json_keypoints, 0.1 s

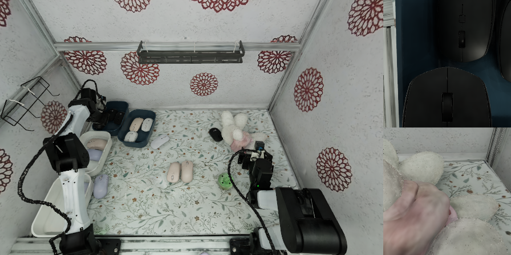R 361 -346 123, 95 -18 -24, -17 -98 7, 91. L 594 445 82, 43 23 -87, -6 -96 -28, 59. Camera -59 -62 796, 64 0 -77, -1 -100 0
{"right": {"points": [246.8, -324.0, 151.9, 370.8, -291.5, 119.4, 351.7, -400.6, 126.8]}, "left": {"points": [542.0, 418.1, 186.4, 591.6, 407.2, 70.7, 596.6, 483.1, 92.8]}}

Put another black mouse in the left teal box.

{"right": {"points": [246.9, -324.1, 152.1, 370.9, -291.6, 119.7, 351.8, -400.6, 127.0]}, "left": {"points": [545.0, 416.2, 170.5, 590.4, 410.8, 54.7, 594.3, 474.2, 72.0]}}
